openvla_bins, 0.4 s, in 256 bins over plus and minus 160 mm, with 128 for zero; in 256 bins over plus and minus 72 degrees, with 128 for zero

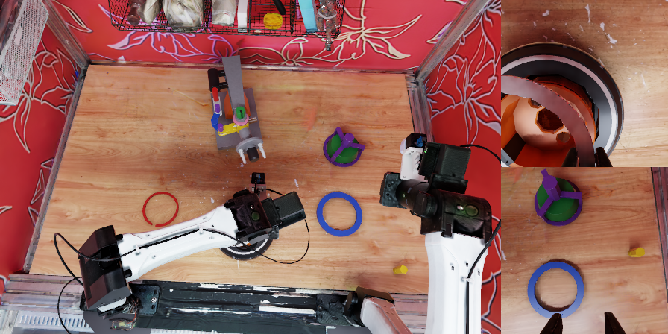R 318 41 701, 7 -11 99, 99 13 -5, 33. L 18 140 785, 6 16 99, 100 4 -6, 12. Camera 890, -1 -38 -93

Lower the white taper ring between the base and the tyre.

128 128 128 128 128 128 88 138 131 131 128 128 128 0
